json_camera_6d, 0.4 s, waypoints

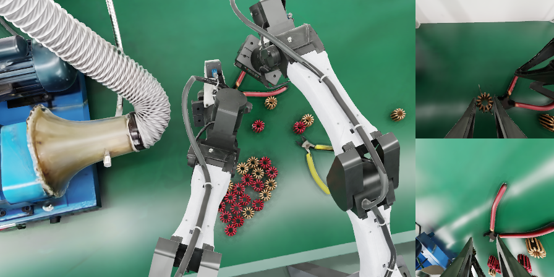R 85 -160 1000, -31 1 95, 83 49 27, 37. L 11 -110 990, -9 -65 75, 99 -12 1, 26. Camera 1012, 0 -21 -98
{"right": {"position": [0.085, -0.160, 1.000], "rotation": [0.458, -0.874, 0.160, 0.832, 0.485, 0.268], "gripper": 0.037}, "left": {"position": [0.011, -0.110, 0.990], "rotation": [-0.081, -0.748, -0.658, 0.993, -0.119, 0.014], "gripper": 0.026}}

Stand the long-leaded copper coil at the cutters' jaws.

{"right": {"position": [0.085, -0.159, 1.000], "rotation": [0.458, -0.874, 0.161, 0.832, 0.485, 0.268], "gripper": 0.037}, "left": {"position": [0.006, -0.098, 1.032], "rotation": [-0.056, -0.778, -0.626, 0.995, -0.092, 0.027], "gripper": 0.020}}
